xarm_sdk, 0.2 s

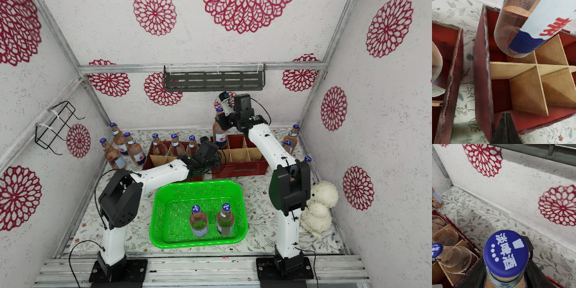R 541 -84 297, 71 51 -49, 58 -81 -1, 40. L 421 -56 138, 66 -33 -67, -7 -92 39, 0. Camera -128 -63 865, 67 0 -74, -1 -100 -1
right.set_servo_cartesian([540.6, -83.8, 296.8, -179.3, -60.9, 35.1])
right.set_gripper_position(364)
left.set_servo_cartesian([421.0, -55.8, 138.1, 150.3, -39.0, 15.7])
left.set_gripper_position(0)

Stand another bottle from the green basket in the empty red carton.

right.set_servo_cartesian([542.6, -83.9, 293.5, -180.1, -63.2, 35.8])
right.set_gripper_position(0)
left.set_servo_cartesian([414.4, -50.7, 122.6, 154.1, -37.2, 13.2])
